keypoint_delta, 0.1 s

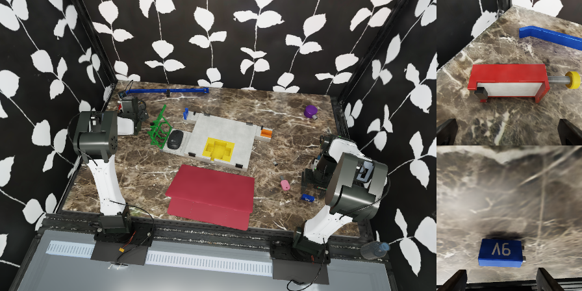R 363 861 342, -8 96 -27, 96 0 -27, 65. L -391 866 725, -38 55 74, 89 1 46, 94. Camera 909, 1 84 54, 100 -2 0

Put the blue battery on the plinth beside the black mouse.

R500513500497501506504501501 L500500500496500498504500502
